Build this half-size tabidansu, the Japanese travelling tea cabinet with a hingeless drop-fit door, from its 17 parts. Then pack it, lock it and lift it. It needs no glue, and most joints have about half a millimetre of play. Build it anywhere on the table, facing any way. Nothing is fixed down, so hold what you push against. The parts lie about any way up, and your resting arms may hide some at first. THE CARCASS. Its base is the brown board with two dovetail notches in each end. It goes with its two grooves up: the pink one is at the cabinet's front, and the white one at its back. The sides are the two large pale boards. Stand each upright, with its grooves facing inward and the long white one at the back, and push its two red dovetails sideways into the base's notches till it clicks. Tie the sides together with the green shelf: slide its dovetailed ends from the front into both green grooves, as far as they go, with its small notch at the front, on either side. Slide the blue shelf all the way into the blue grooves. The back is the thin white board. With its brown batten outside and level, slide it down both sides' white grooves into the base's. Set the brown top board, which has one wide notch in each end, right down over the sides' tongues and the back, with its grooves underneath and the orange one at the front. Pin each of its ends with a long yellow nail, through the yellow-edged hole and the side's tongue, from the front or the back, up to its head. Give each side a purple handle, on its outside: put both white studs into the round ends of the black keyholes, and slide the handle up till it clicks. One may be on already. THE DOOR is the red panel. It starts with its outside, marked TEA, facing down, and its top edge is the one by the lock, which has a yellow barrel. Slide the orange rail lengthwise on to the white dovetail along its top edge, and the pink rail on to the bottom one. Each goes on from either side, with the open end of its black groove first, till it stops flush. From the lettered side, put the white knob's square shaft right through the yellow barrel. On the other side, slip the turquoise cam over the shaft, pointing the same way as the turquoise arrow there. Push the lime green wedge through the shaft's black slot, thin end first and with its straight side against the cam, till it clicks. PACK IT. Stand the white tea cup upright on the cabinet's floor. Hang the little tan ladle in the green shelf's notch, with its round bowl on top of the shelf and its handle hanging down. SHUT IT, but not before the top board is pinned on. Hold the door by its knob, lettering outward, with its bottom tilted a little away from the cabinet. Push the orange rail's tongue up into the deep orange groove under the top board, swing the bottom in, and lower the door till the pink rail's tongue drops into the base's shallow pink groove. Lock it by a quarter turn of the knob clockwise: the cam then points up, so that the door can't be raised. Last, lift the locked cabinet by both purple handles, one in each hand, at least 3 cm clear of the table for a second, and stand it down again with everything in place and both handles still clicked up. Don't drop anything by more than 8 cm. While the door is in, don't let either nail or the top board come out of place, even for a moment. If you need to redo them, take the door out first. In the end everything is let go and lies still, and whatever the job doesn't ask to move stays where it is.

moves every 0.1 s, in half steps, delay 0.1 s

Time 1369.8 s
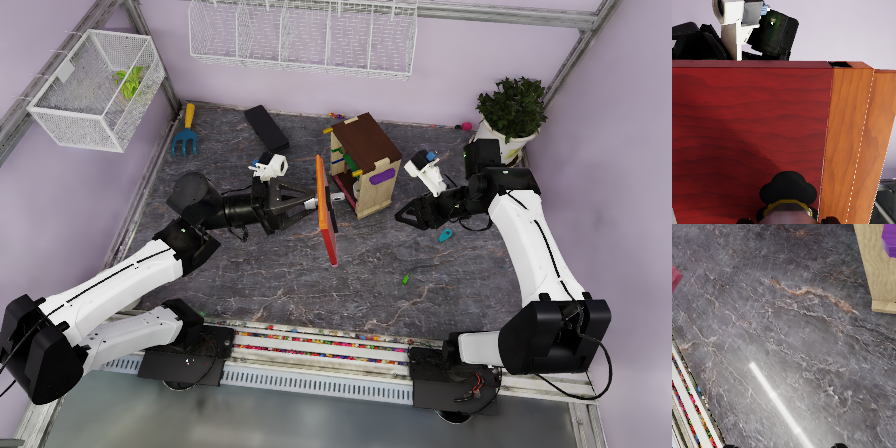C560 R542673351432570522566545560038 L496639337599487508486401500028

R556556518458542483500
R556556516458542483500
R558552518458544483500
R559546520460544482500
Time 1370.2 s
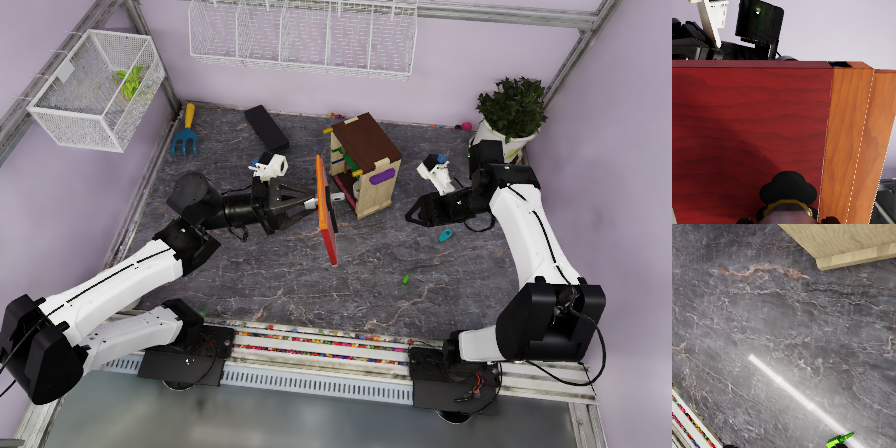C560 R550681354443579521580548535038 L496639337599487508486401500028

R559542522462544484500
R559540522462544484500
R559542520462544482500
R558540518462544482500
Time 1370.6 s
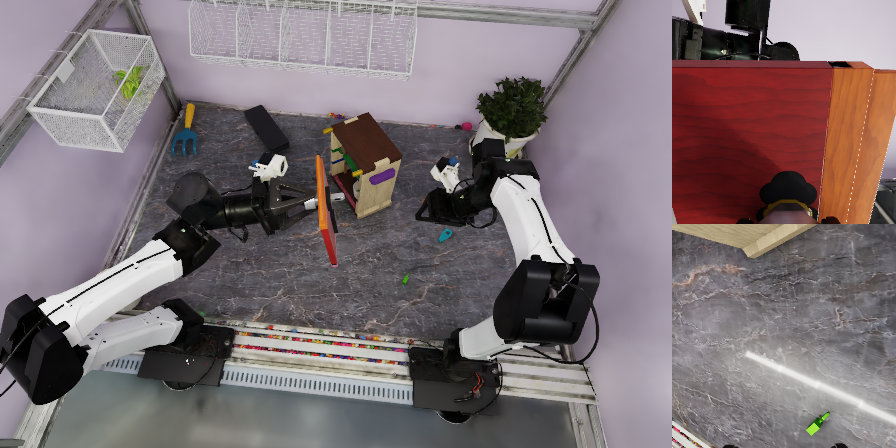C560 R559688357454587518589545509038 L496639337599487508487401500028

R558540518462542482500
R558540516462544482500
R558542516462544482500
R558542514460544482500
